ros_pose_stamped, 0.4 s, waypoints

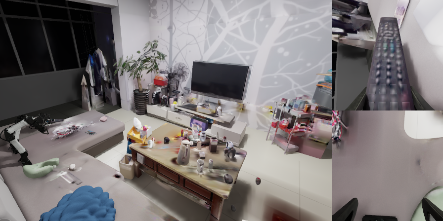R 276 -238 309, 45 3 -89, 4 -100 -1, 94. L 556 467 139, 79 41 -46, -31 -39 -87, 53. Camera -233 -2478 1366, 73 55 -40, 60 -80 0
right_pose: {position: {x: 0.2757, y: -0.2378, z: 0.3094}, orientation: {x: -0.973, y: -0.018, z: -0.229, w: 0.009}}
right_gripper: {position: 0.0940}
left_pose: {position: {x: 0.5560, y: 0.4671, z: 0.1388}, orientation: {x: -0.771, y: 0.368, z: -0.314, w: 0.414}}
left_gripper: {position: 0.0533}

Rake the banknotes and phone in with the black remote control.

right_pose: {position: {x: 0.2756, y: -0.2378, z: 0.3095}, orientation: {x: -0.973, y: -0.017, z: -0.229, w: 0.009}}
left_pose: {position: {x: 0.6257, y: 0.4810, z: 0.1598}, orientation: {x: -0.684, y: 0.396, z: -0.296, w: 0.537}}
left_gripper: {position: 0.0134}
